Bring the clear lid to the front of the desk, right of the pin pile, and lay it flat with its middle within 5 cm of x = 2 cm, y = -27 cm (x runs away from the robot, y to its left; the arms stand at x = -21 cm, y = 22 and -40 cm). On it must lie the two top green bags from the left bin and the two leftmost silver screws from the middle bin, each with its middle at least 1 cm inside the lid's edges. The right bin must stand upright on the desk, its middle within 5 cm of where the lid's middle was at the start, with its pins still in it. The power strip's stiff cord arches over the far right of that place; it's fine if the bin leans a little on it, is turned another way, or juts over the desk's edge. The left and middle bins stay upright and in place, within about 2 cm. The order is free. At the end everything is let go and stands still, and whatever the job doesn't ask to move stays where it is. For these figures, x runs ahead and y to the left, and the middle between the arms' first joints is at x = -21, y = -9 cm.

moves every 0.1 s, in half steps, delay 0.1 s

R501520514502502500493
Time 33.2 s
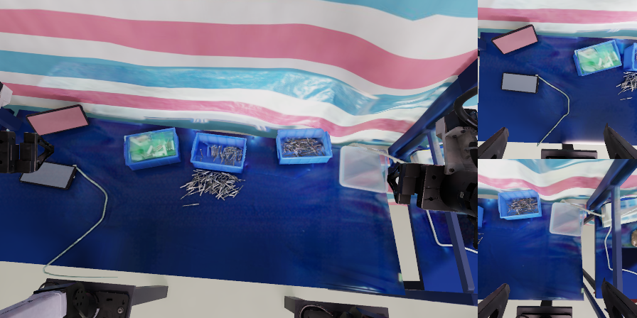C567 R575617291503588547600500494092 L399617306502588547600502492092

R504538528504504502493
R506568552510506501482
R504582564514508503485
R505598568514510505477
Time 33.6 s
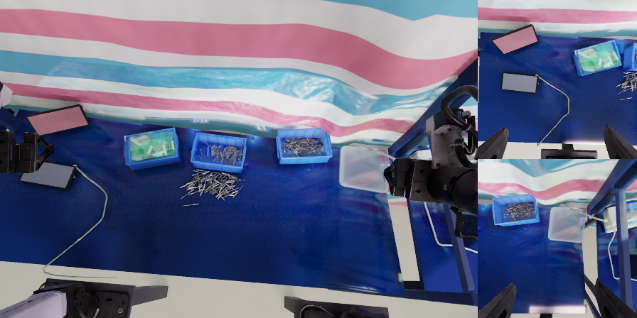C567 R576626298503587550600501492075 L399617306502588547600502492092

R505602568514510505484
R505604570512510505478
R503608572510512505485
R505616574509512507477
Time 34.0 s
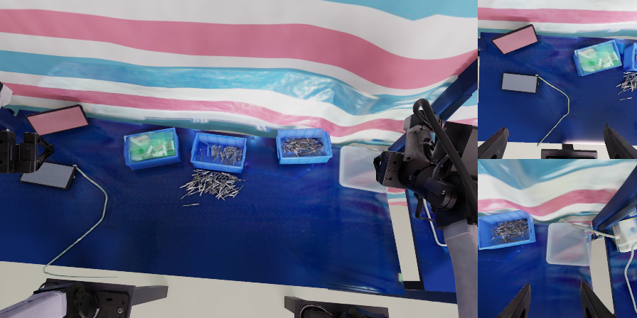C567 R577643311505581559599503488045 L399617306502588547600502492092

R505618574509512507484
R507614572510512505478
R507612570508512505485
R506594556506512504489
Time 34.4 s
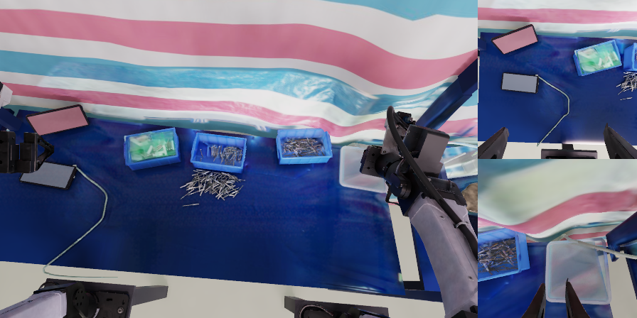C567 R579663325505575565598508483015 L399617306502588547600502492092

R505576544504510504500
R504540524502508502500
R503516512
R503502508
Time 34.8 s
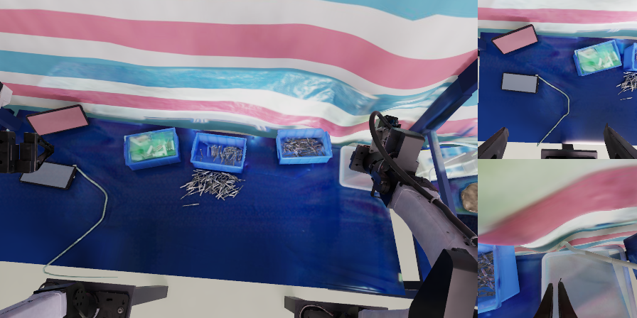C567 R579675331506575566597511479004 L399617306502588547600502492092

R501498508
R501498508
R501498508
R501498508
R501498508
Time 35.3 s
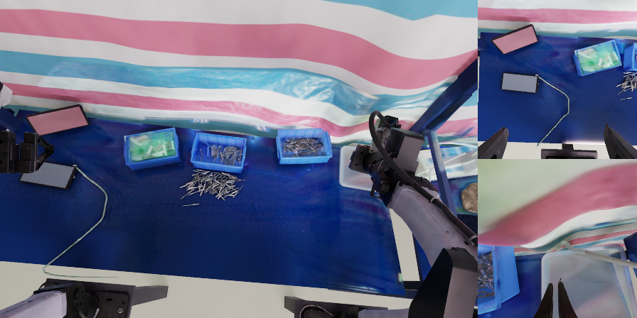C567 R579675331506575566597511479004 L399617306502588547600502492092

R502500506
R502500504
hold
hold
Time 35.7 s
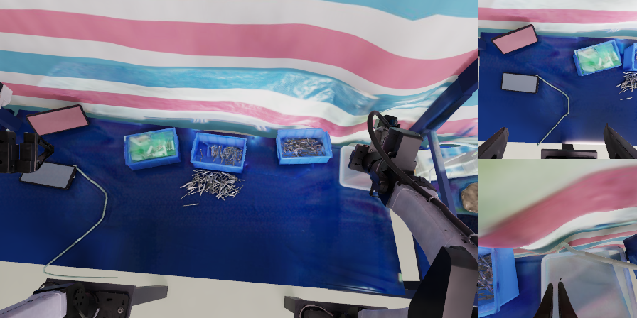C567 R579675332507574567597510478004 L399617306502588547600502492092

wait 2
R501510518508500501500
R500524536514502505500
R499546544517504509500
R495562542515504515500
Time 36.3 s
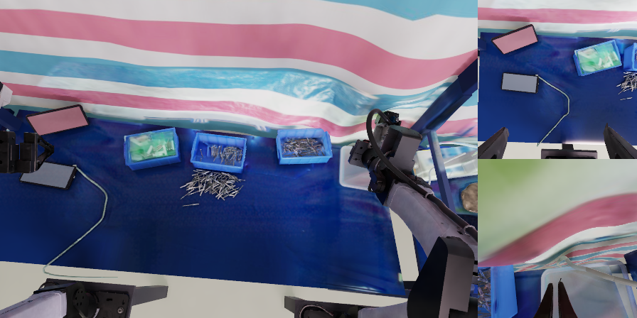C567 R581675338508568573597512478004 L399617306502588547600502492092

R493562541515504517500
R493558539515502517500
R492550525507500514500
R489544511501498510500
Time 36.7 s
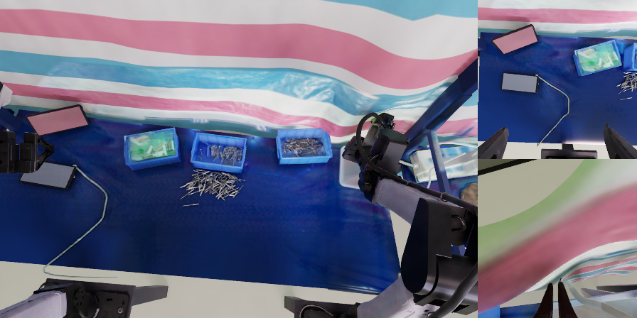C567 R582684346508559580595519476004 L399617306502588547600502492092

R490532507500496506500
R492526507500496506500
R492520503498496504500
R492516499498496504500
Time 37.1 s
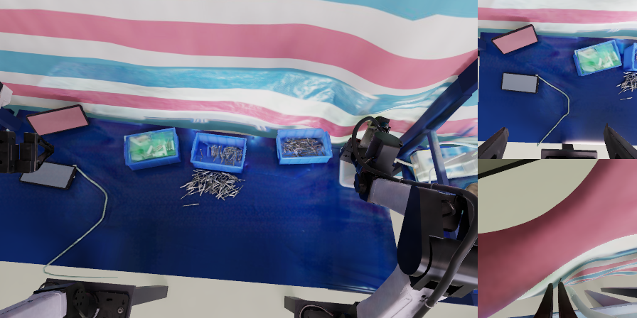C567 R581689348508558581595521476004 L399617306502588547600502492092

R483516483496496504500
R476516468496496504500
R467516454494496504500
R462518442492496505500
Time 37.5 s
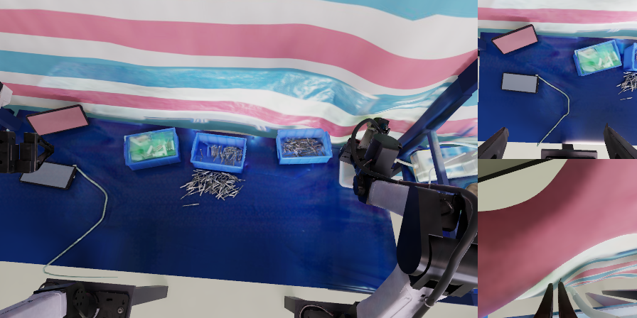C567 R581689347508556582595521477004 L399617306502588547600502492092

R462516440492496505500
R464518440492498505500
R464518438492498505500
R466518438492500503500
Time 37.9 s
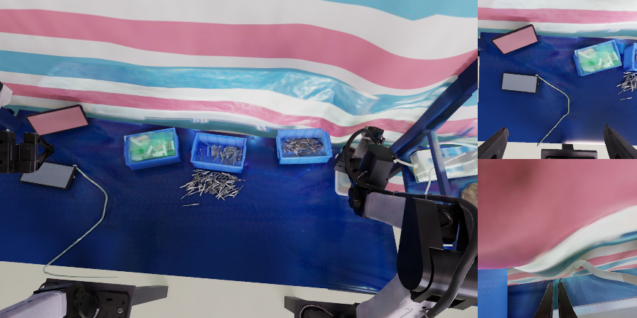C567 R575688340506556583595522478004 L399617306502588547600502492092

R477502453490500503505
R486486469490500503505
R503476482482496499514
R516470493476494496512
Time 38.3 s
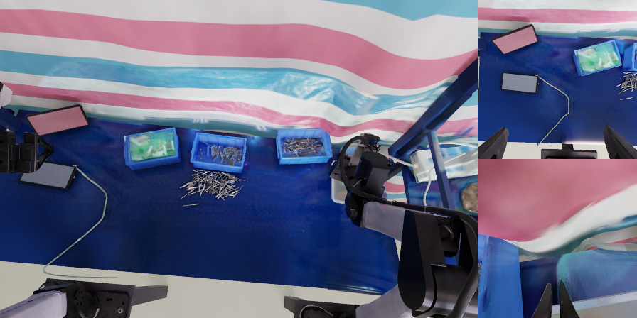C567 R572688334505560580595522477009 L399617306502588547600502492092

R532472504463486490526
R543474509455478485521
R557476510451476481531
R559480518450472479522
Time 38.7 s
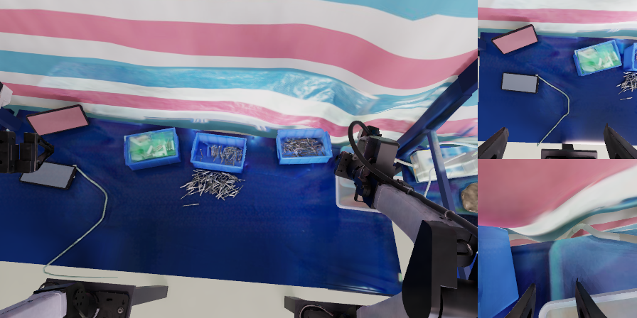C567 R574688330502581558597514478043 L399617306502588547600502492092

R548492523465474482517
R544502523479480485507
R533514514491488489500
R527522510497492492500
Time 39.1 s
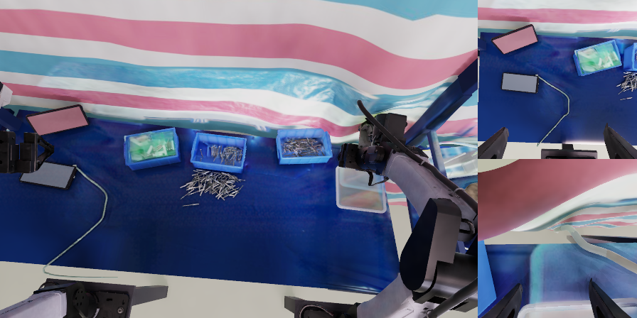C567 R579689332502592539599504487066 L399617306502588547600502492092

R522516504500496496500
R518516499
R518516495
R518516495
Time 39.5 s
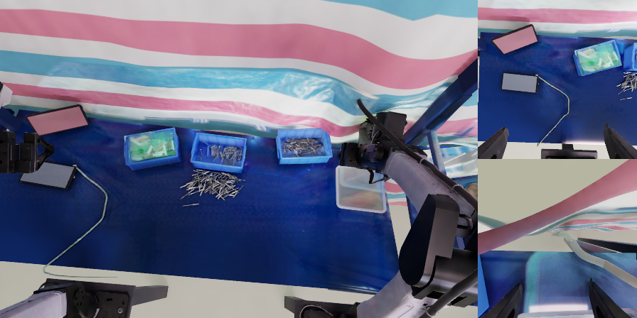C567 R580690334503591540599501489066 L399617306502588547600502492092

R516516493
R516516493
R516516493
R516516493
R516516493
R514514493
R514514493
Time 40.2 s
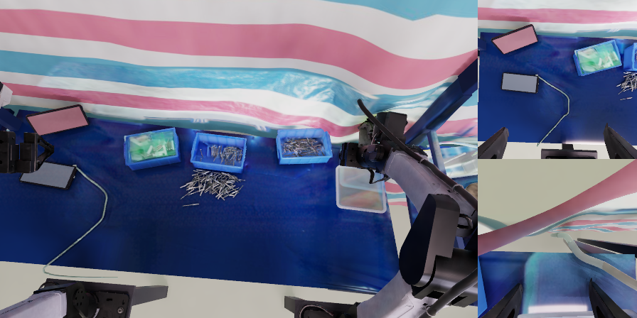C567 R580690334503591541599501490066 L399617306502588547600502492092

R512514493
R510514493
R510514493
R510514493
R510514477486500503500
R512512463476500504500
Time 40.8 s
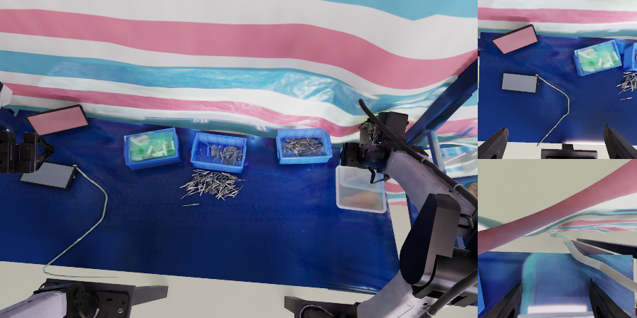C567 R581690334503591541600501490066 L399617306502588547600502492092

R511510451474506504500
R506512443478512503500
R502512440480516503500
R501512426476522504500
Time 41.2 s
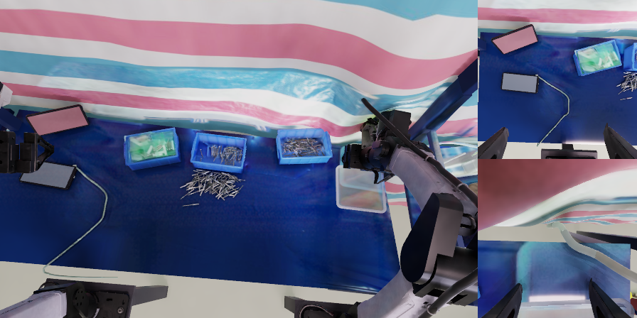C567 R582690330503594533599501490066 L399617306502588547600502492092

R496512418478524503500
R494512416480524503500
R488512417484518503500
R482512417486512505500
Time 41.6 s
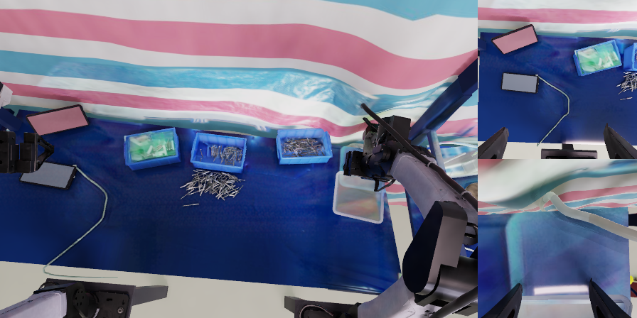C567 R582690322505596527598500482066 L399617306502588547600502492092

R478512417488508505500
R476512419490506505500
R482492443490506505500
R488472467490504505500
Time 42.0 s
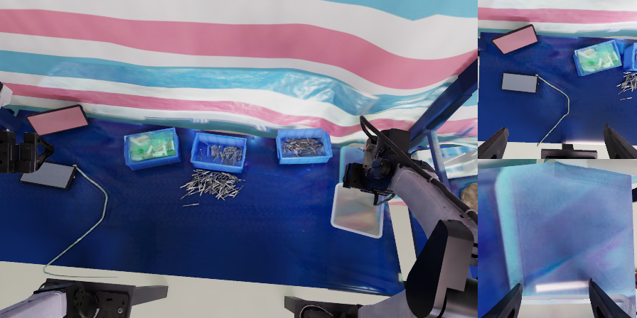C567 R580690313506597524598500479066 L399617306502588547600502492092

R501462482494518504500
R512452493502530502500
R532454492508554497506
R549458483512576495506
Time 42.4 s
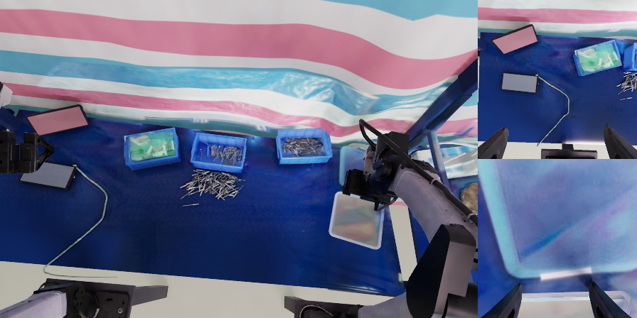C567 R579690306504599514596500471067 L399617306502588547600502492092

R560462474514590493506
R559470460510598493500
R555480452506596496506
R553482450506594496500
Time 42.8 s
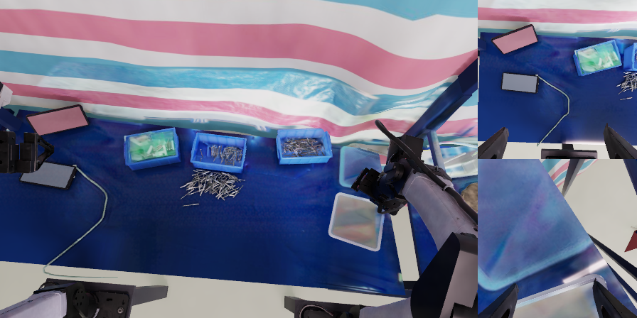C567 R587688303512598512576499435075 L399617306502588547600502492092

R536480465506568494500
R521476481508542493500
R509474491508520493500
R505474492506512496500
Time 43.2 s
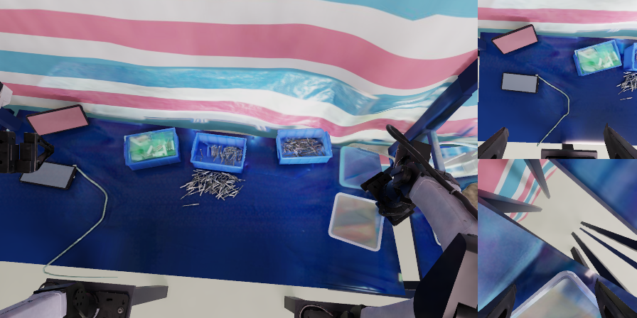C567 R592689298517598507552497415078 L399617306502588547600502492092

R504476494506508496500
R504476494506506496500
R504476494506504496500
R504474494506504496500
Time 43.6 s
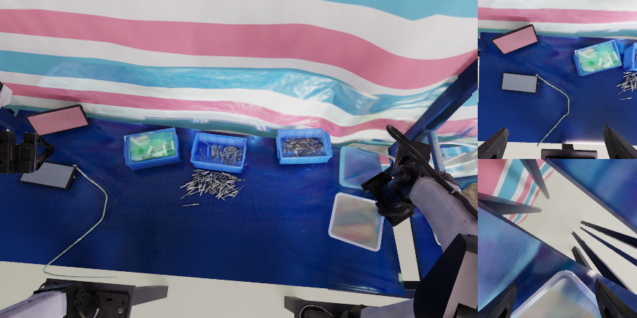C567 R592689298517598507550497414078 L399617306502588547600502492092

R506474496506504496500
R506474496506504496500
R506476496506504496500
R506476496506504496500
R504476496506504496500
R504476496506504496500
R506476496506504496500
R506476496506502496500
R504476496506502496500
R506476496506504496500
R504476496506504496500
R504476496506504496500
R506476496506502496500
R506476496506502496500
R504476496506502496500
R504476496506502496500
R504476496506504496500
R507486491506508496500
R511498489506510496500
R511508491506510496500
R510512493504508496500
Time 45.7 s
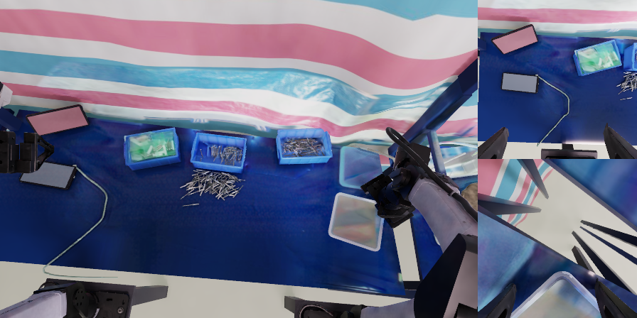C567 R593690297517598507549498413078 L399617306502588547600502492092

R507510489502506496500
R503510488
R489512481
R474514474
